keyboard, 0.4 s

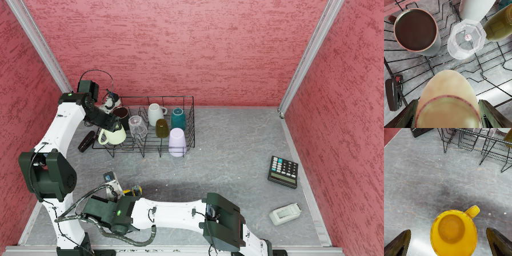R -248 737 285, -30 70 65, 91 -1 42, 99. L -336 697 581, 17 91 37, 91 -1 -41, 74. Camera 879, 1 78 63, 100 -1 0

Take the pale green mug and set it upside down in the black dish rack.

R> s2 L> x41
